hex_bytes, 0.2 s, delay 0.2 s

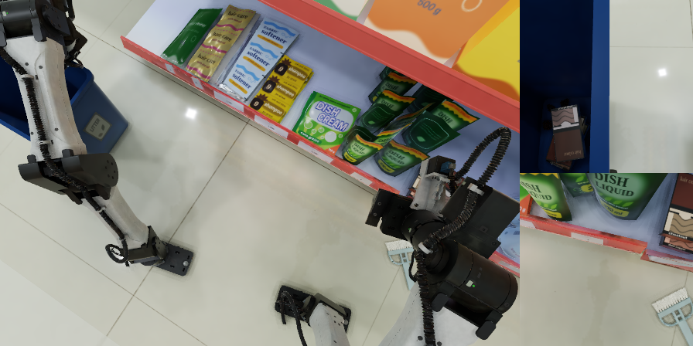R 270 555 64, 14 89 44, 95 -1 -30, 94. L -457 574 405, -57 77 27, 49 6 87, 7. Camera 861, 0 97 23, 100 0 0

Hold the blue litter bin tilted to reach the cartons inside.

8008008008008008000008428147777FA87280C66F
